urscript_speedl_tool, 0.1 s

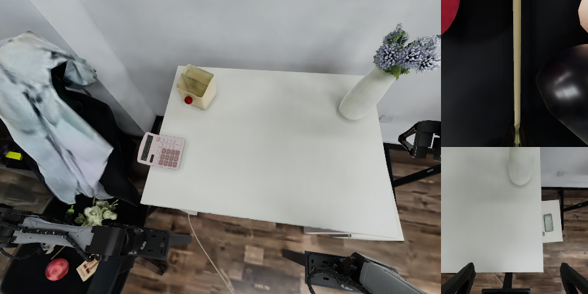R 381 403 171, 6 88 47, 99 1 -15, 93. L -739 1003 7, -3 98 -19, -73 11 68, 5. Camera 716, -7 92 39, 100 7 0

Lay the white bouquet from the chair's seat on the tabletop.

speedl(in_tool([0.000, 0.000, 0.000, 0.00, 0.00, 0.00]), a=5) # right
rq_move(0) # right
speedl(in_tool([0.092, -0.042, -0.164, -0.03, 0.04, 0.17]), a=5) # left
rq_move(248) # left
